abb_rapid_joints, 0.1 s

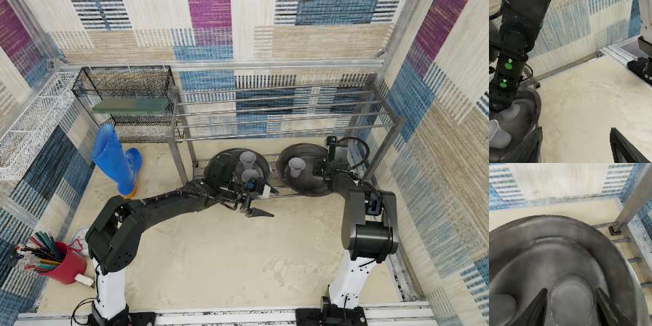R joints -8 107 67 1 -2 0, 508 -369 102, 76 -7 -64, -11 -99 -2, 50. L joints -43 115 82 3 55 42, 288 -149 195, -19 -94 -28, -93 27 -27, 68. Camera -111 -64 885, 63 0 -78, -2 -100 -1
T_ROB_R: MoveAbsJ [-8.1,107.1,67.1,1.1,-2.4,0.1], vmax, fine, tool0;
T_ROB_R: g_MoveTo 50.3;
T_ROB_L: MoveAbsJ [-43.0,114.7,82.4,3.2,54.8,41.7], vmax, fine, tool0;
T_ROB_L: g_MoveTo 68.2;

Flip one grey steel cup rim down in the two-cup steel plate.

T_ROB_R: MoveAbsJ [-8.0,106.4,67.4,0.4,-2.3,0.2], vmax, fine, tool0;
T_ROB_R: g_MoveTo 73.9;
